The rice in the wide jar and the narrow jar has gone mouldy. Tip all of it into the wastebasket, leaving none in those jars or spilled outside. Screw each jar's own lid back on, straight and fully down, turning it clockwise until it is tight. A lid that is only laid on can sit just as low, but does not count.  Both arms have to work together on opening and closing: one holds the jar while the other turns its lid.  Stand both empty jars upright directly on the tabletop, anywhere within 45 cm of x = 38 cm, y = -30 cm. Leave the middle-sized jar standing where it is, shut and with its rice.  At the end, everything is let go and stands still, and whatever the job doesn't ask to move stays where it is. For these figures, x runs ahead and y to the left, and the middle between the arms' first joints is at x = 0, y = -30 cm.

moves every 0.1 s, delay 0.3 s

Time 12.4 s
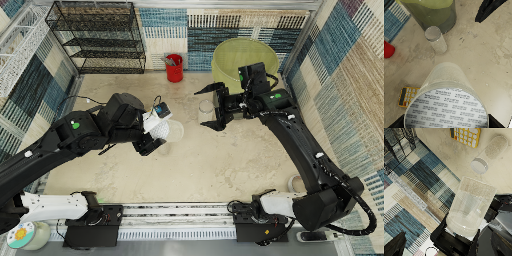C558 R508639346414548516523564427094 L475638337547573550553521418085

R490498495493499503500 L506474508509500491490
R488499495492498503500 L506476507508500492490
R489500495492499503500 L506476507508499491490
R490500496492499503500 L507476507508500491490
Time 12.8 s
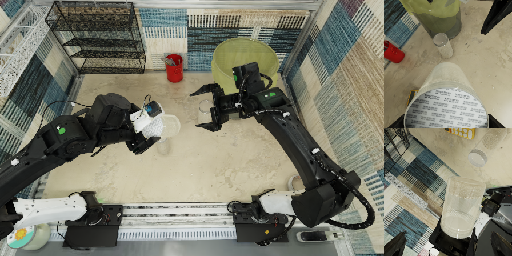C558 R504638345413548512522559423094 L473635338549569553553524419085

R490499495493498503500 L506477506507499492490
R491499495493498502500 L505481505506499493490
R493498496495499502500 L503485503504499495490
R496498497496499502500 L502489502503500497490
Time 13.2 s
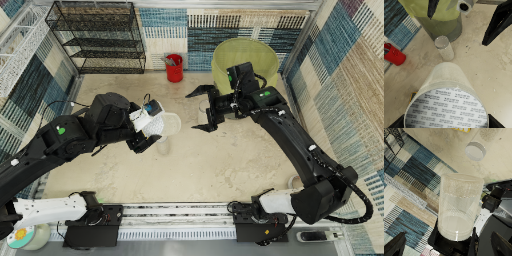C558 R502639344412547508522555420094 L474633338551566555554525420085

R498499497497499502500 L501493501
R499499498498499502500 L501496500
R499499498 L500497500
R499499498 L500498500
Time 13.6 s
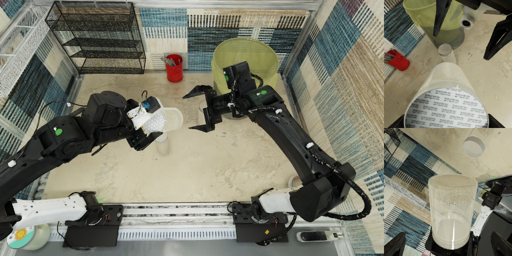C558 R500639343412547506522552418094 L474630339554562558555526421085

hold
hold
hold
hold
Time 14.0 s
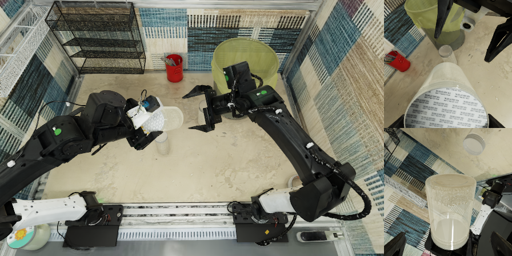C558 R500638343411546505522552417094 L475629339554561558556526421085

hold
R501502501
R487508499
R473514497
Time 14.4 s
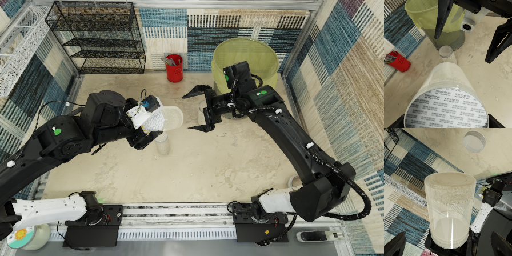C558 R499638343411545504522552417094 L475629339554561558556526421085

R474515498
R473517504500503498500
R475516510501504499500
R474517511501504499500
R482514509501504499500
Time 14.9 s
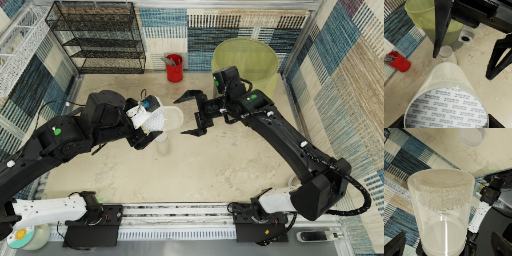C558 R492641340411545501525550417094 L475629339554561558556526421085

R486511509502504499500
R487508508502504499500
R486509506502503499500
R487511506501503498500
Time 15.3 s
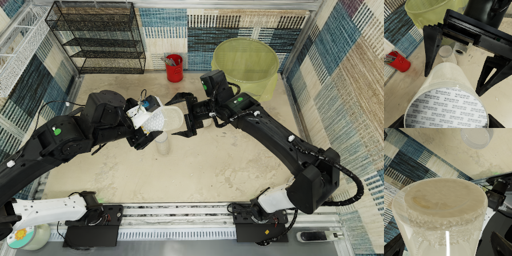C558 R485645341411545501524550417094 L475629339554561558556526421085

R490510506501503498500
R492509505501503499500
R492508505501503499500
R492508504501502499500
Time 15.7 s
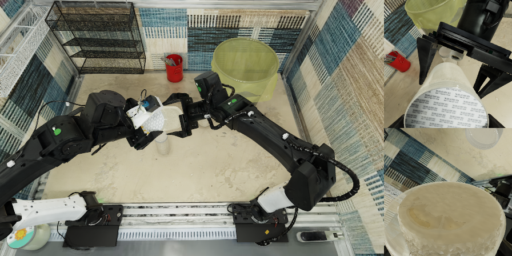C558 R481647342411545502524550417094 L475629339554561558556526421085

R492508504
R495507504501502498500
R497506504501502498500
R499504503502502498500
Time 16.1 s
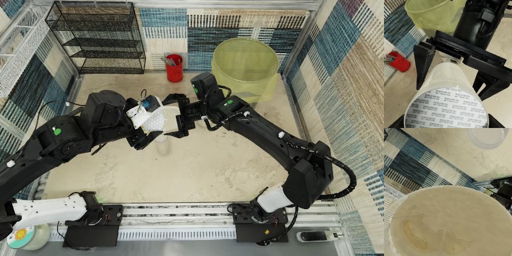C558 R479648343411545502523550417094 L475629339554561558556526421085

R499503503502502499500
R499503503
R499503503
R500504502
